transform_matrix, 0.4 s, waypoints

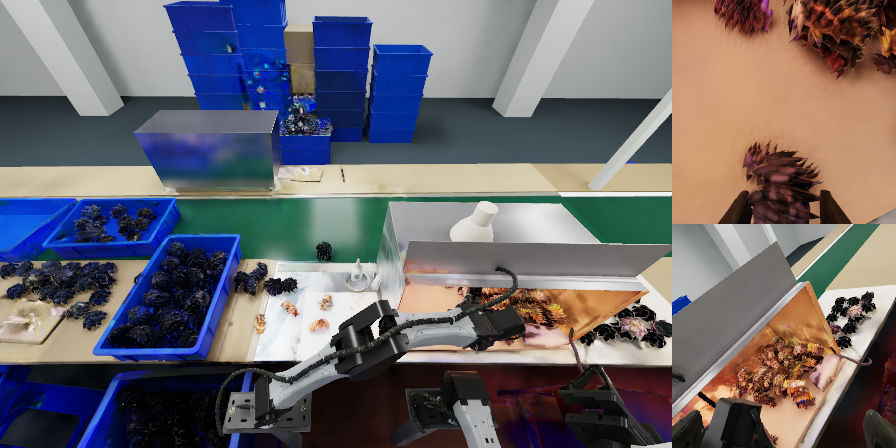R -55 -340 369, 71 -68 -17, -67 -59 -45, 93. L 193 -296 74, 53 -25 -81, -42 -91 0, 42. Camera -129 73 805, 71 -2 -71, -2 -100 1
right matrix: -0.201 -0.674 0.710 -0.055 -0.434 -0.589 -0.682 -0.340 0.878 -0.446 -0.174 0.369; gripper: 0.093
left matrix: 0.735 -0.419 0.532 0.193 -0.340 -0.908 -0.245 -0.296 0.586 -0.001 -0.810 0.074; gripper: 0.042

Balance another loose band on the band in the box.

right matrix: -0.206 -0.678 0.705 -0.054 -0.433 -0.583 -0.687 -0.340 0.878 -0.447 -0.174 0.369
left matrix: 0.718 -0.373 0.587 0.207 -0.298 -0.928 -0.224 -0.299 0.628 -0.014 -0.778 0.072; gripper: 0.015
